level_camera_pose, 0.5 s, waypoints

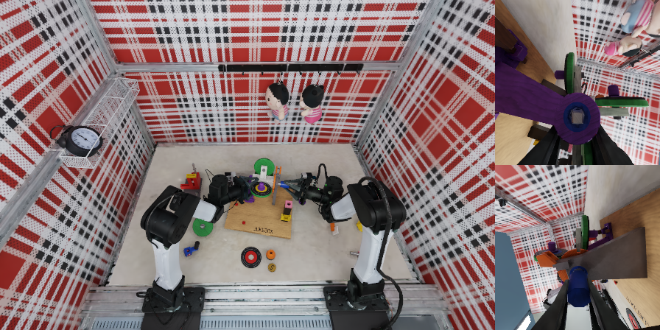R 160 752 518, -91 6 41, -5 97 -24, 26. L 30 747 526, 81 19 55, 5 -97 25, 40. Camera 880, 0 77 64, 100 0 0
R540688379409506541495597476026 L507687381581519555505403525040

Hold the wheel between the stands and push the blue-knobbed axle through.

R540688379409506540495597475023 L507687381581518555505403525055
